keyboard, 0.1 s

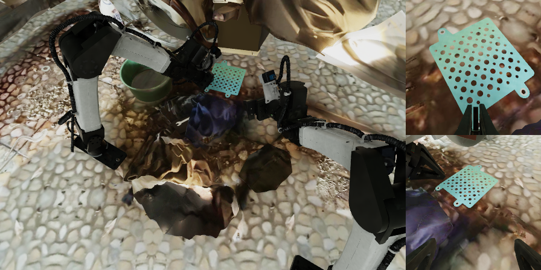R 182 617 470, -32 52 79, 93 0 37, 94. L 19 668 608, 52 74 43, 64 0 -77, 9. Camera 718, -1 88 47, 100 2 0

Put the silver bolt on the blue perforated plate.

R> x1 L> d3 f4 w3 i1 l1 x2
